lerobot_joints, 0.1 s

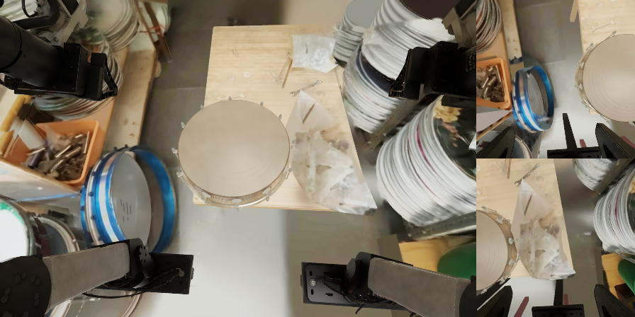R joints -12 80 98 -85 -6 -3, 280 -269 301, 40 3 -92, -11 -99 -8, 85. L joints 13 78 98 -85 6 16, 273 278 308, 41 0 -91, -5 -100 -2, 83. Camera 5 -1 603, 44 6 -90, 6 -100 -3
{"right_j1.pos": -11.9, "right_j2.pos": 79.8, "right_j3.pos": 97.5, "right_j4.pos": -85.0, "right_j5.pos": -6.4, "right_j6.pos": -3.5, "right_grip.pos": 92, "left_j1.pos": 13.4, "left_j2.pos": 78.3, "left_j3.pos": 97.7, "left_j4.pos": -85.4, "left_j5.pos": 6.0, "left_j6.pos": 15.6, "left_grip.pos": 90}

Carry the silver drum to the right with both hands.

{"right_j1.pos": -6.9, "right_j2.pos": 83.4, "right_j3.pos": 99.6, "right_j4.pos": -86.8, "right_j5.pos": -3.8, "right_j6.pos": 14.5, "right_grip.pos": 80, "left_j1.pos": 13.7, "left_j2.pos": 80.0, "left_j3.pos": 95.4, "left_j4.pos": -85.4, "left_j5.pos": 9.3, "left_j6.pos": 28.7, "left_grip.pos": 81}
